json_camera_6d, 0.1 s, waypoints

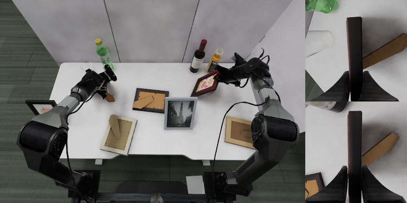R 323 -116 813, -29 2 96, 81 53 24, 14. L -272 -83 811, -27 -1 96, 52 84 15, 14. Camera 848, -1 -44 -90
{"right": {"position": [0.323, -0.116, 0.813], "rotation": [0.504, -0.847, 0.170, 0.813, 0.532, 0.238], "gripper": 0.014}, "left": {"position": [-0.272, -0.083, 0.811], "rotation": [0.812, -0.540, 0.220, 0.518, 0.841, 0.153], "gripper": 0.014}}

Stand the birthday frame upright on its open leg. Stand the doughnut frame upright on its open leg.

{"right": {"position": [0.312, -0.118, 0.819], "rotation": [0.504, -0.842, 0.190, 0.801, 0.538, 0.261], "gripper": 0.000}, "left": {"position": [-0.274, -0.089, 0.816], "rotation": [0.823, -0.516, 0.238, 0.479, 0.855, 0.197], "gripper": 0.000}}
